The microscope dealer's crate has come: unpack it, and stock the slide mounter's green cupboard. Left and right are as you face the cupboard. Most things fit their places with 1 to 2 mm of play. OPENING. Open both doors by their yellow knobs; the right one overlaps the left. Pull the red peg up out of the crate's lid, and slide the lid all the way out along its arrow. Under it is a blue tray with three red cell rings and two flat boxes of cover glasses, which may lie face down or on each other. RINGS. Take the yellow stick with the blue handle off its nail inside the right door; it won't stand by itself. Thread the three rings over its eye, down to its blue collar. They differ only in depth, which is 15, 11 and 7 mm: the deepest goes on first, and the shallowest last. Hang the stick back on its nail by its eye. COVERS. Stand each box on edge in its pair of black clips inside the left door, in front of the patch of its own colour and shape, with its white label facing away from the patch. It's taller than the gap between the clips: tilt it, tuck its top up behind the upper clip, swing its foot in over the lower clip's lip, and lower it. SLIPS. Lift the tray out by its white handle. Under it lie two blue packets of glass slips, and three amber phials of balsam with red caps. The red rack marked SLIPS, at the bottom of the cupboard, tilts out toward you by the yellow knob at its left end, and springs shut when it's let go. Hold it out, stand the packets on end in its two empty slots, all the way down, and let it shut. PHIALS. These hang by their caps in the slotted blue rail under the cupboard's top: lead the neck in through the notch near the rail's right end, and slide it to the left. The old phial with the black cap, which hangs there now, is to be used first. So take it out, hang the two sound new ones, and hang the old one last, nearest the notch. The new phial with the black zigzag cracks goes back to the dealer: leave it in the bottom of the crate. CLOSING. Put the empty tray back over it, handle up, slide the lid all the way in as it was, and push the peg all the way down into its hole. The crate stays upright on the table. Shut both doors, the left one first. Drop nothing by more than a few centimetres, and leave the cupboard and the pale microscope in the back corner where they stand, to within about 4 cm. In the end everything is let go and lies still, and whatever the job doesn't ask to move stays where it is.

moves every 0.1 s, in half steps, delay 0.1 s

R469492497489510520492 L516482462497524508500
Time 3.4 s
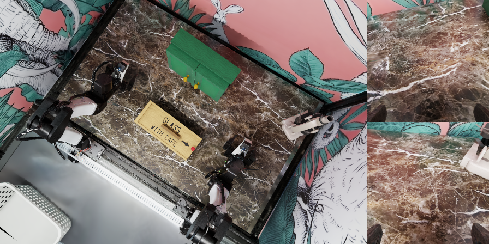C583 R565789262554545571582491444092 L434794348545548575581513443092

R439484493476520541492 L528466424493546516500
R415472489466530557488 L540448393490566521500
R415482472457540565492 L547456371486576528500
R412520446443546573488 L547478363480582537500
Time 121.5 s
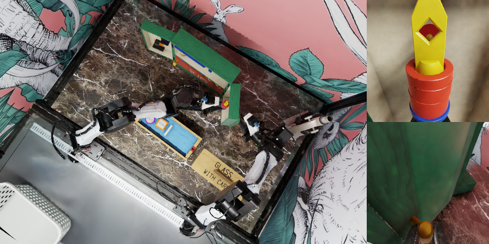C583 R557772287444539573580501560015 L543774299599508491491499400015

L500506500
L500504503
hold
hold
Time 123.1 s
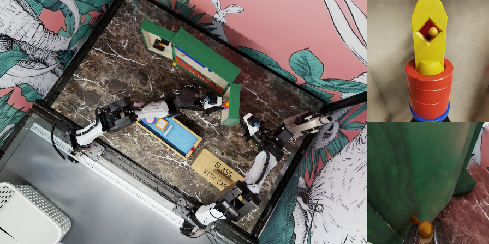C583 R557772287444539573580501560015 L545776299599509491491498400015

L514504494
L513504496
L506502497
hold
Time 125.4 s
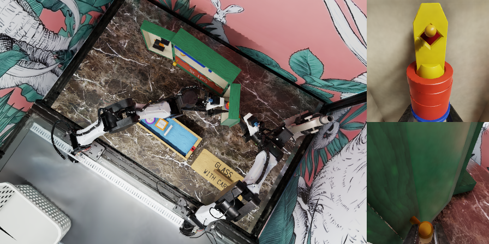C583 R557772287444539573580501560016 L547777299599509491491498400033

R500500500500500500514 L407496503506502528500
R500502500500500500514 L395462503511506531500
R514488483501500501510 L388438496520514540500
R534466469 L383446481525522551500
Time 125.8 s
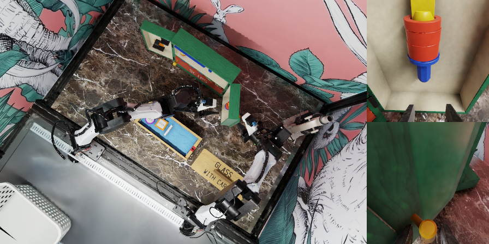C583 R556774287444542572579502561028 L535780298596525491492497400033

R521454442506502503500 L373478466525528565500
R502448422507502501500 L363510456524530578500
R485452436507502504500 L356536455523532585500
R483444463510500501500 L352536456521532586500
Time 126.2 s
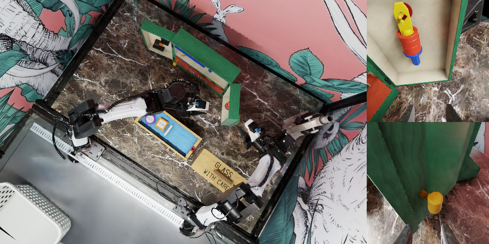C583 R557775277445544571580505560029 L518771294583554486479506402033

R497444489513500499500 L344536457523530585509
R501452496513500501500 L337534459524530583509
R503456497513500501500 L336538457524530583511
R504456499513502501500 L336538457524530583507
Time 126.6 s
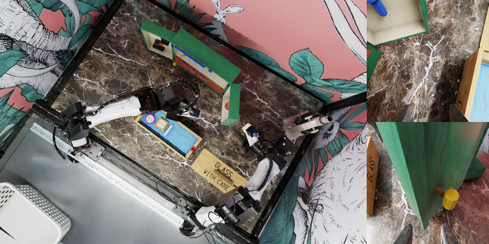C583 R556774276444544570579504561029 L501776290555582485465506407045

R506456500513502501500 L336538460525530582511
R504460501510502501500 L333536463525530582508
R503474503507500501500 L364544474518524564506
R500488503 L397552487513518547500
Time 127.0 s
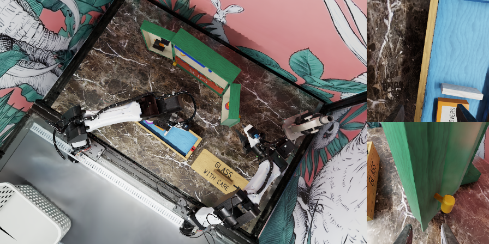C583 R557769275445541573580500560029 L483783283521597490451502413056

L429550497507510530500
L446544497503506520500
R501504501 L465526499500504514500
R501504501 L473516499499504510500
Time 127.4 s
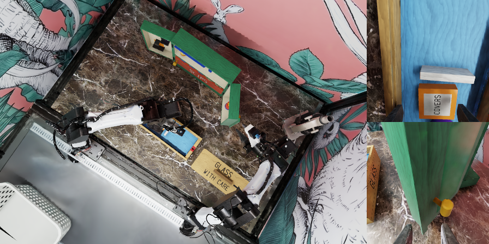C583 R556768275444540573580501560029 L477789283512599493449501414057

R501504501 L476508499497504508500
R501504501 L475508497497504508500
R501504501 L475508494499504510500
R500504500 L473508493499504510500
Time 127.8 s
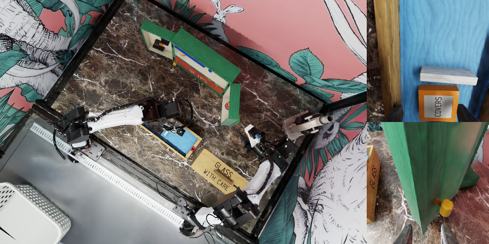C583 R557768275444540573580500560029 L477789283512599494448501415057

R500504500 L475506494497504508500
R500504500 L479504499499502507500
R501504499 L486498497
R500504500 L493496499
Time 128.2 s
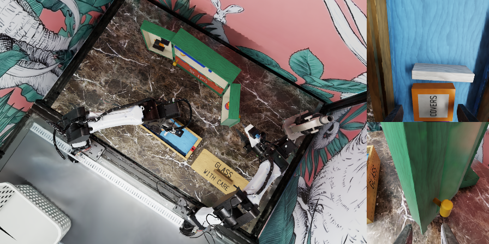C583 R557768276444540573580500560029 L475791283509599493447499415057

R500504500 L496496499
R500504500 L499494499
R500504500 L500494500
R500504500 L503494500
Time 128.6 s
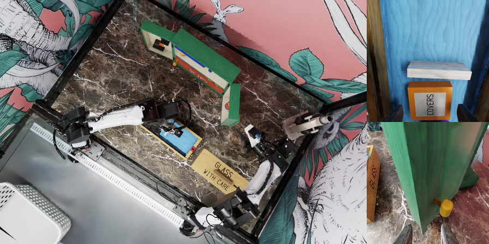C583 R557768276444540573580500560029 L474791283508599493446498416057

R500504500 L503494500
R500504500 L503494500
R500504500 L503494500
R500504500 L503496500
R500504500
R500504500
R500504500
L501506501
R500504500 L501512501
R500504500 L500516500
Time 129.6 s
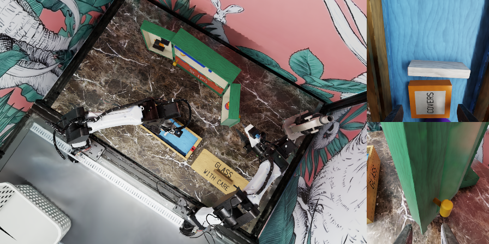C583 R557768276444540573580500560029 L474790283508599493446498416057

L500520500
L503522500
L504522501
L504518501
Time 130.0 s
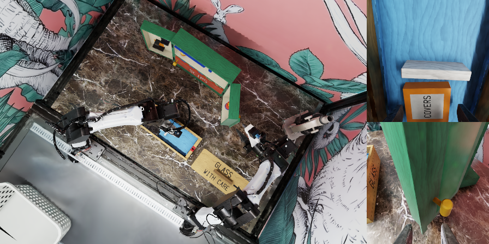C583 R557768275445540573580501560029 L473793282508599493446498416057

L504512501
L504510501
L504508501
L503508500499498501495
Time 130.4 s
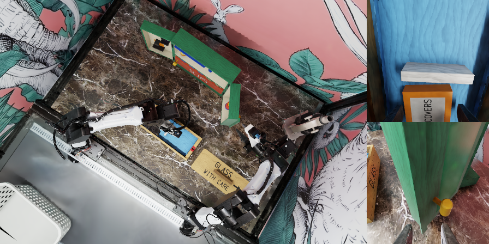C583 R557768276445540573580501560029 L473793282508599493446498416057

L503508500499498501495
L501508501499498501494
L503508500499500501494
L501508501499500501494
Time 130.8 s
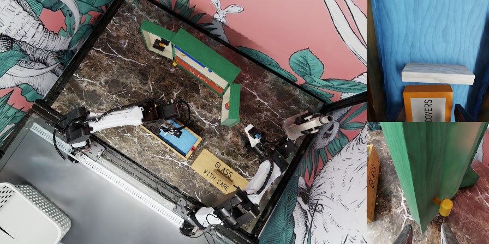C583 R557768276445540573580500560029 L474793282509599493446499416050

L500508500499500501494
L500508500499500501494
L500506500499500501494
L500506500499500501495
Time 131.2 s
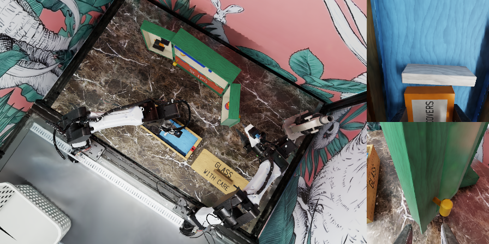C583 R557768276445540573580500560029 L474794282509599493446499416046

L500504500499500501495
L500504500499500501507
L500504500
L500504500
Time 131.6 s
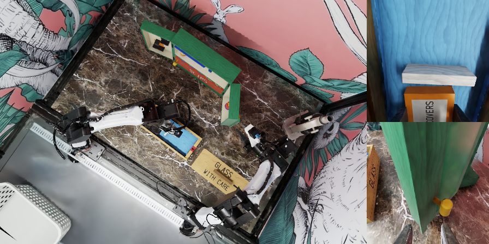C583 R557768276445540573580500560029 L474794282508599492447498415045

L500504500
L500504500
L500504500
L500504500
L500504500
L500504500
L500504500
L500504500
L500504500
L500504500
L499464504501496499504
L497422511501492496500
L494402545506474480500
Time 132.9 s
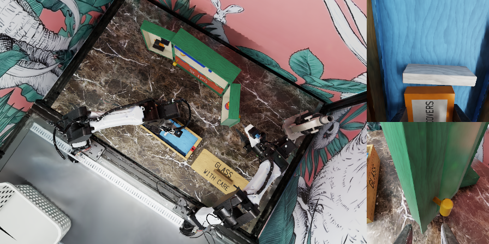C583 R557768275445540573580501560029 L474793283508599492447498415045

L487392575510454467500
L477402599513438456500
L480410610516430448500
L490424615520428443500
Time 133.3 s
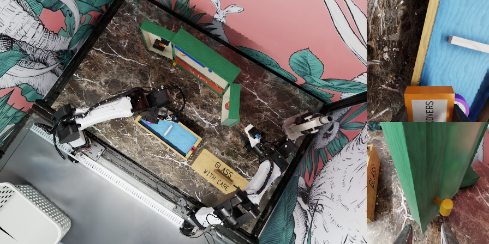C583 R557768275445540573580501560029 L470781297524597500473507404045

L497430619523426441500
L504436623524426436500
L507438629527424434500
L508448633528422432500
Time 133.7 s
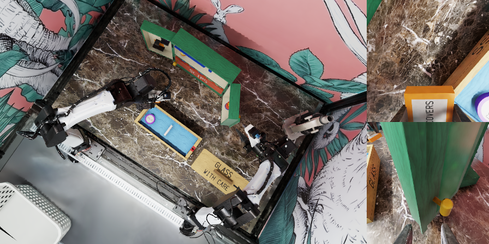C583 R557768275445540573580501560029 L467780312538591516507514401045

L511454636530422431500
L510464640531420429500
L511468644534420427500
L511476647535418428500
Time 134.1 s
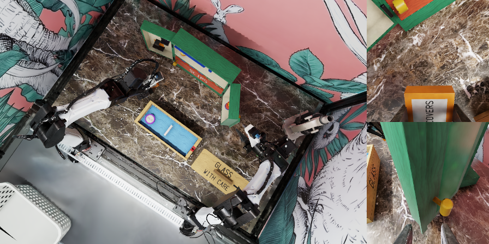C583 R557768275445540573580501560029 L464785333548576543552515416045

L507482649535418428500
L507474646535422431500
L505460644537426432500
L517438622533446445500
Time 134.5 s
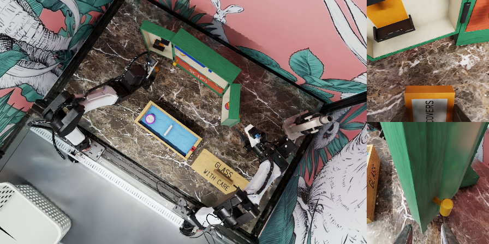C583 R557768275445540573580501560029 L462795349543565563579508439045

L525420602530464456500
L532404581528480466500
L530410564525488475500
L517430540520490483500
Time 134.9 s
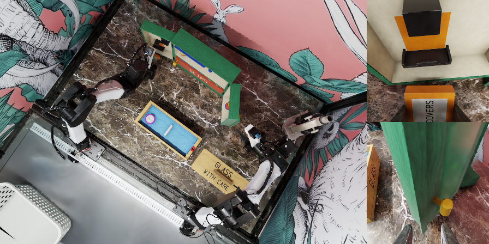C583 R557768275445540573580501560029 L465793363541553575588499453046

L510444527514492489500
L507448518513492490500
L507446518514494489500
L506448517513494490500
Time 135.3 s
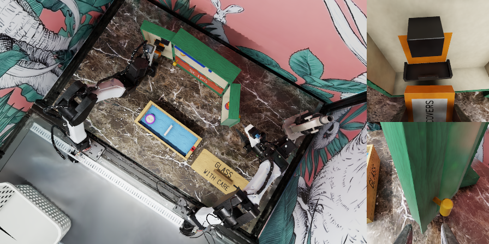C583 R557768275445540573580501560029 L466793364540552575589498454046

L506450517513494490500
L506450514513494490500
L506456511511496492500
L504466507507498493500
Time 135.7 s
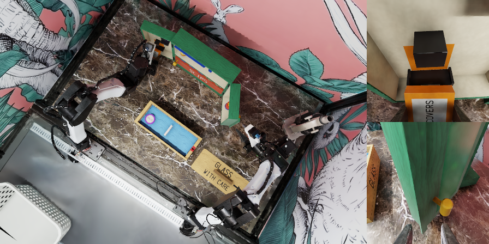C583 R557768275445540573580501560029 L466790366539549578590498456046

L503472503506500494500
L504476501
L504486499
hold
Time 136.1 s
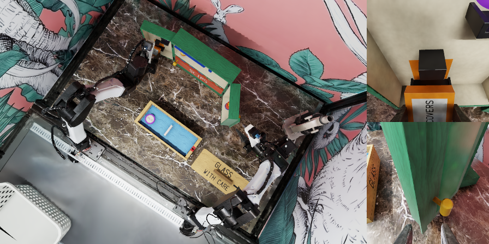C583 R557768275445540573580501560029 L466786366540545580590497456046

L500506497
L499506499
L499506499
L499506499
L500506497
L500506497
L500506497
L499506499
L499506499
L504506504500500500500
L510508507503498500500
L514506514504496499500
L516506521507494499500
L513502524506494500500
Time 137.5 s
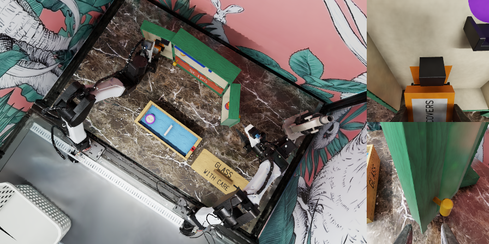C583 R557768275445540573580501560029 L467785368540543581590497457046

L510498521
L508488520507498499500
L508480520511498494500
L507482518511498494500
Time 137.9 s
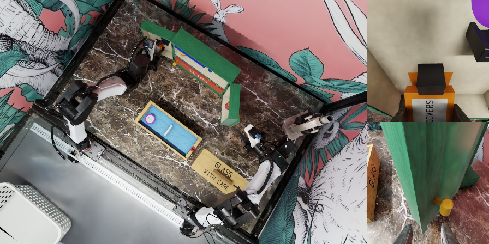C583 R557768275445540573580501560029 L468786369539543581591497458046

L508482517511498494500
L511480517518498493500
L510480518524500490500
L507492516528500489500
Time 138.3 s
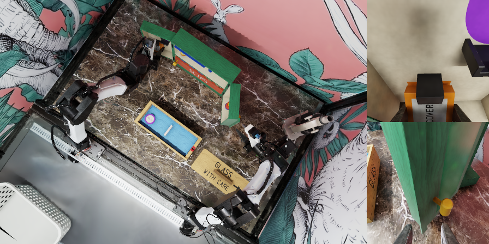C583 R557768275445540573580501560029 L469783370540538583591496458046

L501504513528500492500
L501504510530500490500
L501502510530500490500
L503502508531500489500
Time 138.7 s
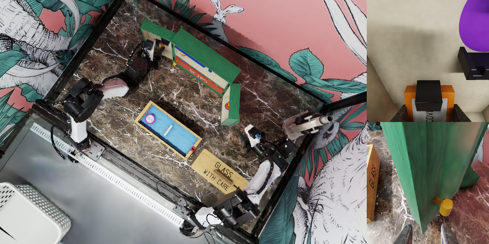C583 R557768275445540573580501560029 L470783372543524587590496457046

L503500508531502489500
L503500508533502487500
L503500508531502489500
L503500508531502489500
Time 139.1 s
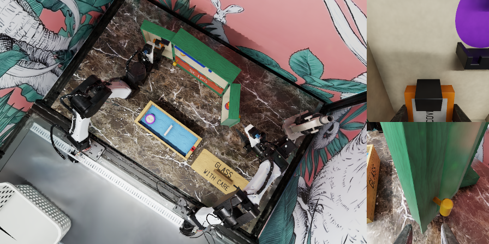C583 R557768275445540573580501560029 L470783372543509590590496457046

L501500507531502489500
L501504507527502490500
L500508506524502493500
L501512504517502497500
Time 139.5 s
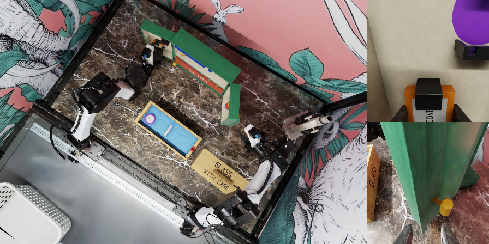C583 R557768275445540573580501560029 L470784373543495590590496456046

L500518503511502500500
L499520501506502503500
L499520501
L500520500
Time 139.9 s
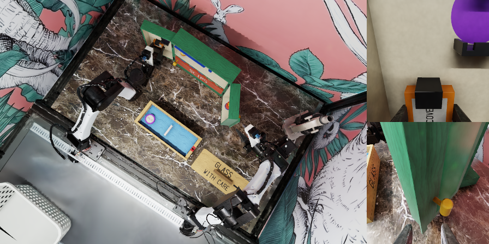C583 R557768275445540573580501560029 L470784373543491590590496456046

L500520500
L500522500
L500524500
L500524500
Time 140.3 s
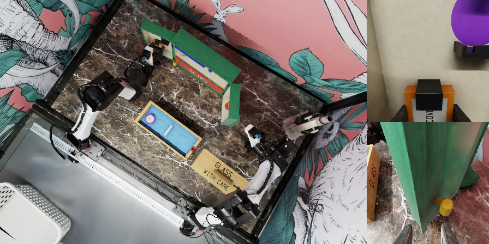C583 R557768275445540573580501560029 L470784373543490590590496456046

L500520500
L500512500
L501506501
L500506500
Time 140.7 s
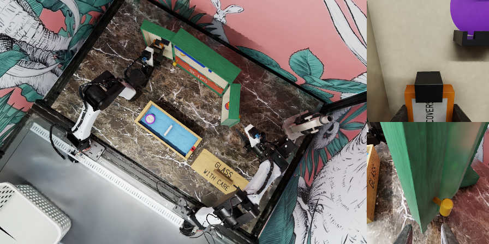C583 R557768275445540573580501560029 L470786373544491589590498456046

L500506500
L500506500
L500506500
L500506500
L500506500
L500506500
L500506500
L500506500
L500506500497500500514
L500506500497500500511
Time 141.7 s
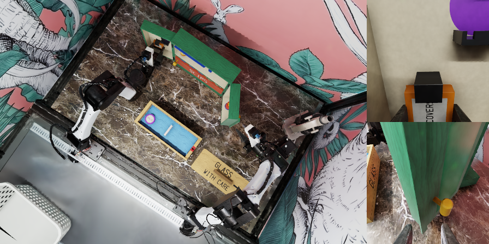C583 R557768275445540573580501560029 L470786373544490589589498455047

L500504500497500500506
hold
L500494500
L500492500
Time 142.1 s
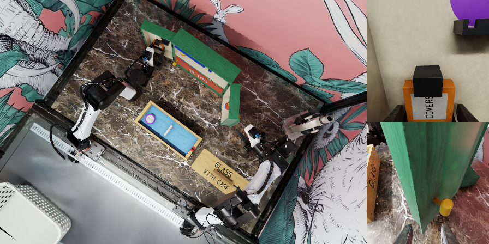C583 R557768275445540573580501560029 L470787373544492589589499455056

L487492473484500507500
L476490445467502516500
L469476418459508527500
L472458412459512530500
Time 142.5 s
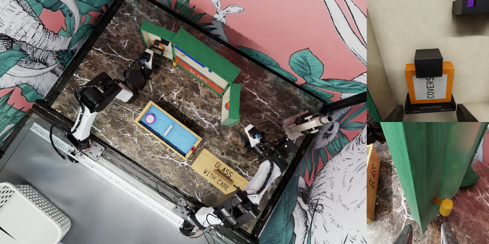C583 R557768275445540573580501560029 L466788366546508588589501454056

L483460404466528542500
L490482394469542557500
L496494385472554568500
L499500377474562574500
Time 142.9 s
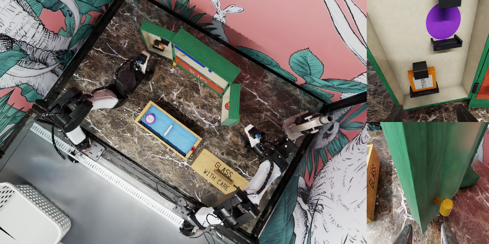C583 R557768275445540573580501560029 L464775353555527579580509441056

L499504371474566576500
L496504371476568578500
L496506371477570576500
L487510368479570575500
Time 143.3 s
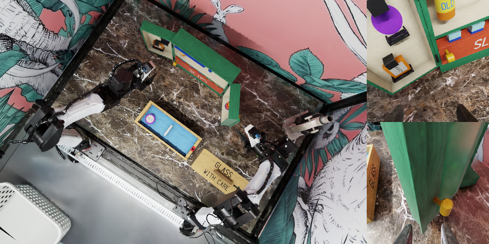C583 R557768275445540573580501560029 L465771339563550560556523421056

L480526364479570575500
L475534364479570575500
L472540367479570572500
L472542370480570571500
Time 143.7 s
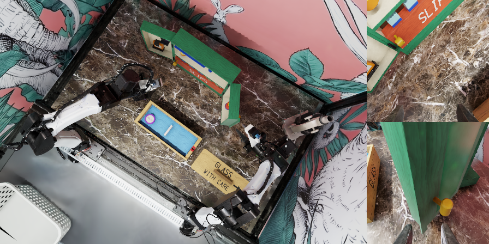C583 R557768275445540573580501560029 L466771321558575533518528406056

L469552373479568572500
L465556371479568572500
L462550374480568571500
L461544378483566568500
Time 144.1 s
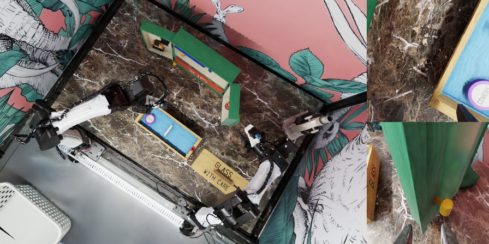C583 R557768275445540573580501560029 L465779301533594506472516405056

L463550409487552552500
L463560441490536538500
L468552473496518524500
L475542489499510516500
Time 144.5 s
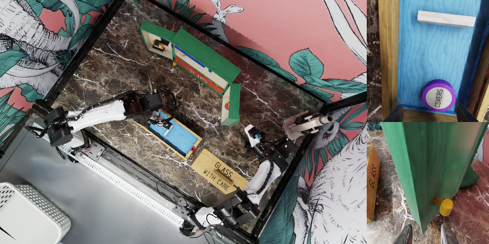C583 R557768275445540573580501560029 L464786289514599495451503413056

L482524493500506508500
L489512497501506504500
L489506497
L489506497
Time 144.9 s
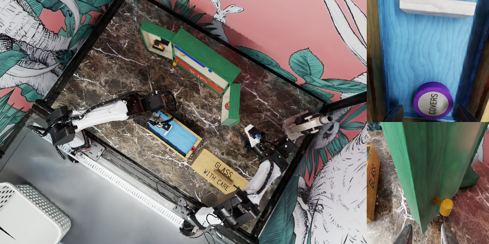C583 R557768275445540573580501560029 L462790289511599494450501414056

L487506496
L487504496
L490502496
L492500497
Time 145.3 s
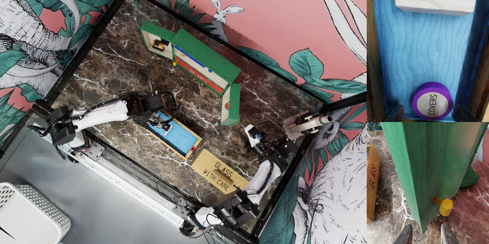C583 R557768275445540573580501560029 L462791289510599495449501414056

L494500497
L497498497
hold
hold
hold
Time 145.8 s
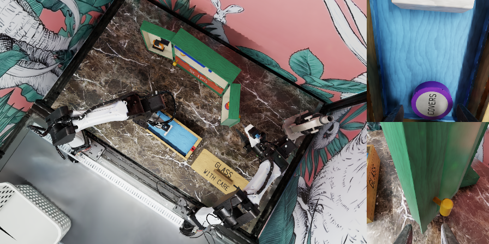C583 R557768275445540573580501560029 L461791289510599495448501415056

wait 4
L501504501500498500500
L501510501500498503500
L501512499
L501518499
L500524500500498506500
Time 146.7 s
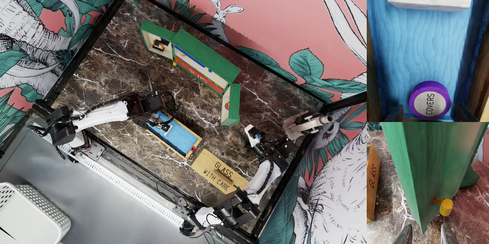C583 R557768275445540573580501560029 L461791288509599495448500415056

L500530500500498506500
L499528501499498507500
L500524500
L501518501
